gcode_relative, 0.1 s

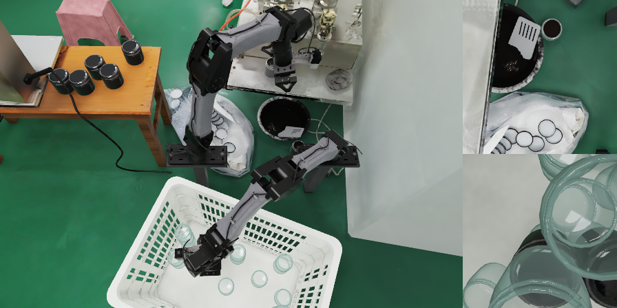R -323 196 191, -1 25 -97, 100 5 1, 84. L 217 -76 481, -1 -26 -97, -100 0 1, 91. Camera -492 109 1302, 46 0 -89, 0 -100 0

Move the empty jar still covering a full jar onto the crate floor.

T1 G91 G1 X0.4 Y0.0 Z0.0 A0.0 B0.0 C0.0 S84.6
T2 G91 G1 X0.0 Y0.0 Z0.0 A0.0 B0.0 C0.0 S91.9
